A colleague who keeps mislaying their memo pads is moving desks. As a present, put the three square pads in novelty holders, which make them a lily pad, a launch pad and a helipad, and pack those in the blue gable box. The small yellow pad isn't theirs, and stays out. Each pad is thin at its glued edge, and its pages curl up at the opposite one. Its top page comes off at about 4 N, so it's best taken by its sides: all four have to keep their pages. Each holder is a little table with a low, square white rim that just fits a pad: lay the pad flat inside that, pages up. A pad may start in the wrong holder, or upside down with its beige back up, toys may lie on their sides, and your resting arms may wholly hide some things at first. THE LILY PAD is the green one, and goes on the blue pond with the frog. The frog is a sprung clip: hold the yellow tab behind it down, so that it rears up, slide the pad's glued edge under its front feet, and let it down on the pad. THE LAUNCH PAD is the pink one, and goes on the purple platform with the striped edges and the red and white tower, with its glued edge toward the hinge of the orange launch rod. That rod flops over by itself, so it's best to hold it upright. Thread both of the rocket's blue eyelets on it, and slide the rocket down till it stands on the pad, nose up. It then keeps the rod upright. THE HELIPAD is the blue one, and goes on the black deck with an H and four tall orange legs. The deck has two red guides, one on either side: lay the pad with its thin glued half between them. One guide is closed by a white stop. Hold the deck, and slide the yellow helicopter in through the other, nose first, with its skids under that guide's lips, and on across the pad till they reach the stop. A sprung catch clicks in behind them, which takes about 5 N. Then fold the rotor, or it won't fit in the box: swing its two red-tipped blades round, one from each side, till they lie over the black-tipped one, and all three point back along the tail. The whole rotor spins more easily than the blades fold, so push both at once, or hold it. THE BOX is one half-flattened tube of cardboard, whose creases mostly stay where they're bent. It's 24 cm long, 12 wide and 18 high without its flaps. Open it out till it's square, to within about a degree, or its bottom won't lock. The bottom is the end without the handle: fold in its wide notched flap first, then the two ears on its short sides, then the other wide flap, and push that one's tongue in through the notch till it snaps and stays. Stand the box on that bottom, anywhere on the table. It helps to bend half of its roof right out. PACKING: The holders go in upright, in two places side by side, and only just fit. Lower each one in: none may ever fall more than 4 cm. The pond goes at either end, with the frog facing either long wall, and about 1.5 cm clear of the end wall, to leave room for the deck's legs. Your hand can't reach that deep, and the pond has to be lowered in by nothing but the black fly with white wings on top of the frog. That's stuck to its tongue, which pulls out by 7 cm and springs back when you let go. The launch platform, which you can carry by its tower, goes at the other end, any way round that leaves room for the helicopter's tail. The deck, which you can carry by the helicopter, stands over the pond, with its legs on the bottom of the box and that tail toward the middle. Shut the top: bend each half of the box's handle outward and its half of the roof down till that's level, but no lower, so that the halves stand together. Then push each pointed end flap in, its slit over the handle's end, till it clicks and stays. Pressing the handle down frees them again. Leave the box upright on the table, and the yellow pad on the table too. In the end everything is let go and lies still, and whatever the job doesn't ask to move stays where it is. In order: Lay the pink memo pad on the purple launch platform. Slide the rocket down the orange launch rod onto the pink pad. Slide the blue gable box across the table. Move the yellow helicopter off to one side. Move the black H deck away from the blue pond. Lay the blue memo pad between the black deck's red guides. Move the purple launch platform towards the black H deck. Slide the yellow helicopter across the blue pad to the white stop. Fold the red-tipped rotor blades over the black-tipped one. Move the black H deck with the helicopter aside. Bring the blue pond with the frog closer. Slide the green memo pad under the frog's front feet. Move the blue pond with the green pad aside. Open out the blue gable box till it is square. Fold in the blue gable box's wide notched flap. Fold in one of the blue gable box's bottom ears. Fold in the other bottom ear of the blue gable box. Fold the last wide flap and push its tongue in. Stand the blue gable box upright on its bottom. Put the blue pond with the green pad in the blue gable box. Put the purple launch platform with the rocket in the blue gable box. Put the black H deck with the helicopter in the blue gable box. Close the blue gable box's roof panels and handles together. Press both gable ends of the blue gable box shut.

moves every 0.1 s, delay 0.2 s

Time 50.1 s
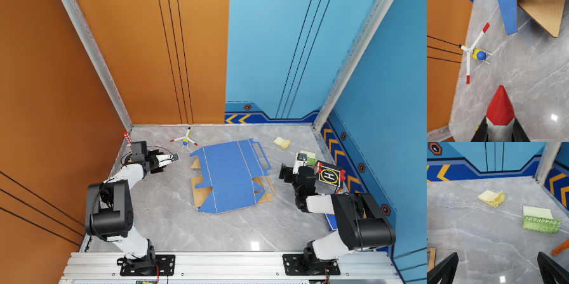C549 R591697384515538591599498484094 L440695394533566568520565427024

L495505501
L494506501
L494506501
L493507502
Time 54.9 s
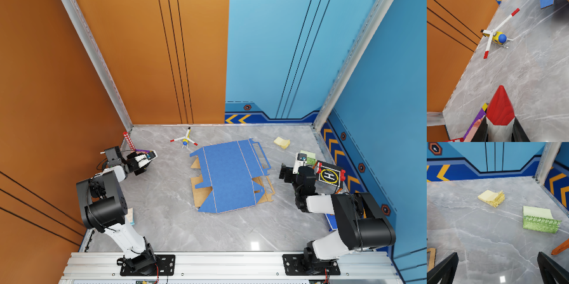C549 R591697384515538591599498484094 L420694395545550574543560433024

L491483503504496478500
L490484502503496478500
L490486501502495478500
L489489500502495478500
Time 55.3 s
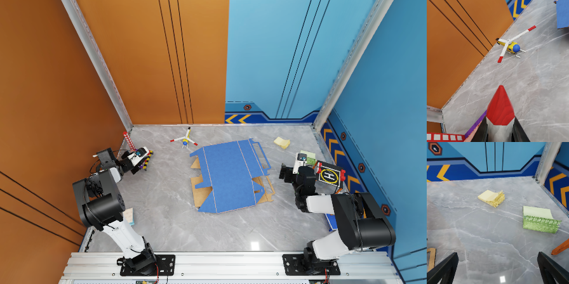C549 R591697384515538591599498484094 L416690397550537578558552438024

L489491500501495478500
L488493500501495478500
L488493500500494478500
L488493500501494479500
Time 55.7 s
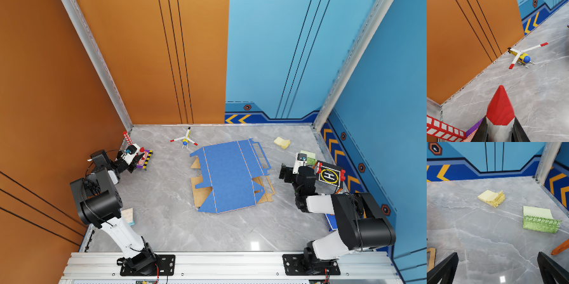C549 R591697384515538591599498484094 L411686398552525582572540443024

L487493500500494479500
L486494500500493479500
L485495500499493479500
L485496500499492479500
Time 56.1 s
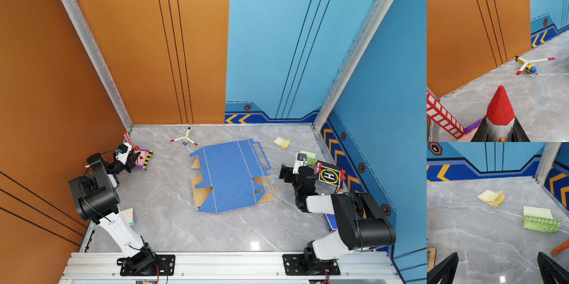C549 R591697384515538591599498484094 L407685399551515585582524447024

L488500500500493482500
L490503499500494485500
L494508499500495490500
L496508498500496494500
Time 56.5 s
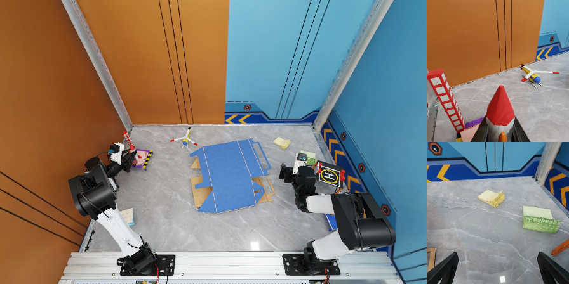C549 R591697384515538591599498484094 L402685399548506588587508452024

L498507498500497497500
L499509498500497498500
L499511498499497499500
L499512498499497499500
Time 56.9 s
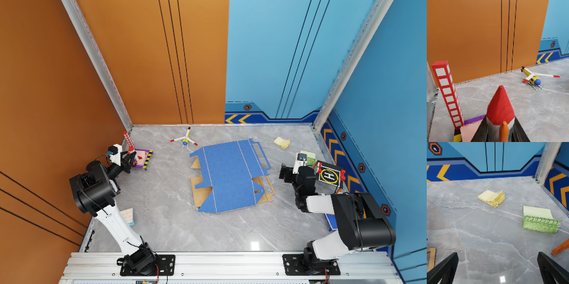C549 R591697384515538591599498484094 L401687399547503588588503453024

L499512498499497499500
L499511498499497499500
L499509498499497499500
L499506498499497499500
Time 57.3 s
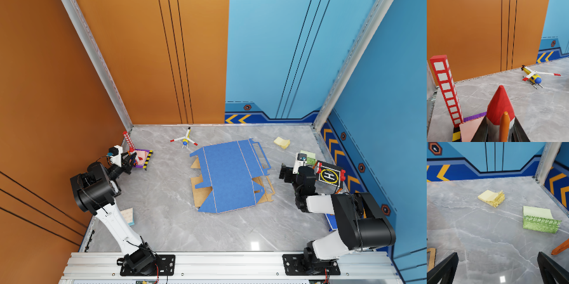C549 R591697384515538591599498484094 L401689399547503588588503453024

L499505498499497499500
L499505498499497499500
L499505498499497499500
L499505498499497499500
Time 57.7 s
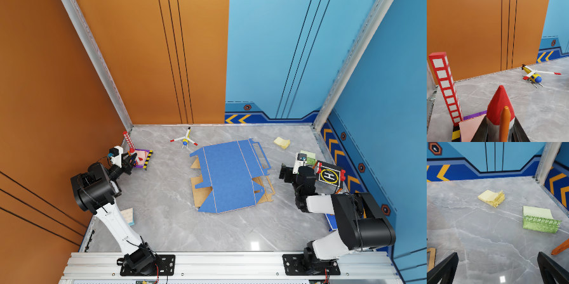C549 R591697384515538591599498484094 L401690399547503588588503453024

L499505498499497499500
L499505498499497499500
L499505498499497499500
L499504499499497499500
L498504499499497499500
L498504499499497499500
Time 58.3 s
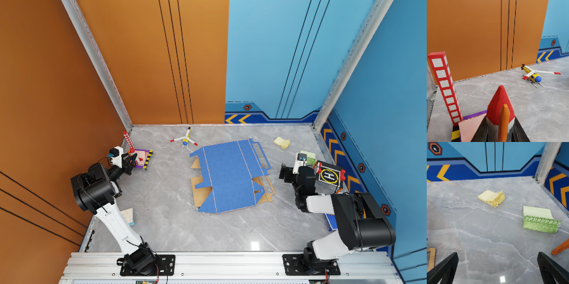C549 R591697384515538591599498484094 L401690399547503588588503453024

L498504499499497499500
L498504500499497499500
L498504500498497498500
L498504500498497499500
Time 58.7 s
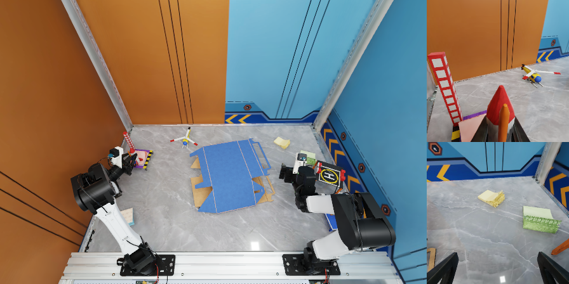C549 R591697384515538591599498484094 L401690399547503588588504453024

L498504500498497499500
L498504500498497499500
L498504500498497498500
L498504500498497498500
L499504499
L499503499
L499503499
L499502500
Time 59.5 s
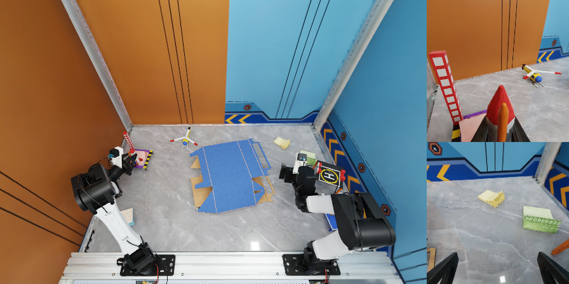C549 R591697384515538591599498484094 L401691399546503589589503454024

L499502500
L499502500499498499524
L499502500499499499524
L499502500499499499516
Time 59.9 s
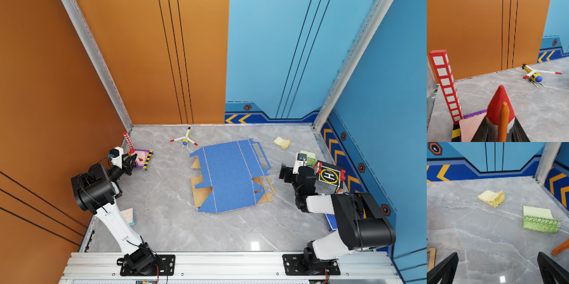C549 R591697384515538591599498484094 L401691399546503589589503454028

L499502500
L499502500
L499502500
L499502500
L499502500
L499502500
L500502499
L498496495
L496489490
L493480485
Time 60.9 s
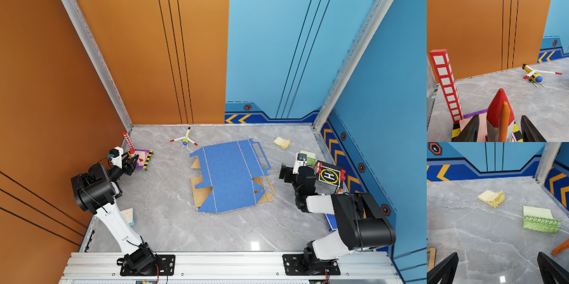C549 R591697384515538591599498484094 L401691399545503589589502455047

L492468481
L494457480505503505500
L496454479507505508500
L503463484511508512500
